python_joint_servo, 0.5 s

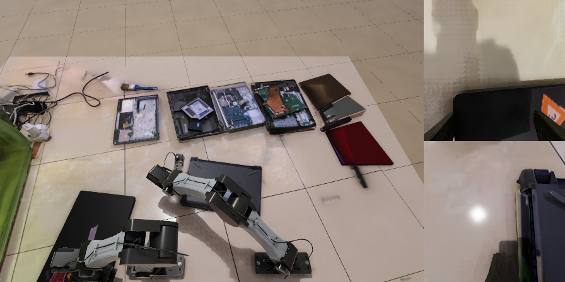R joints 59 139 104 -37 36 59, 355 162 15, 64 -10 -77, -12 -99 3, 0. L joints 93 65 24 -31 -17 -80, -59 433 33, -31 28 -91, 13 96 25, 86. Camera -99 30 948, 57 -1 -82, -1 -100 0
right.servo_j([1.026, 2.427, 1.815, -0.648, 0.636, 1.028])
right.gripper.move(0.000)
left.servo_j([1.616, 1.139, 0.423, -0.546, -0.301, -1.389])
left.gripper.move(0.086)

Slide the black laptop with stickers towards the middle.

right.servo_j([1.025, 2.427, 1.822, -0.651, 0.635, 1.028])
left.servo_j([1.598, 1.158, 0.505, -0.469, -0.271, -1.381])
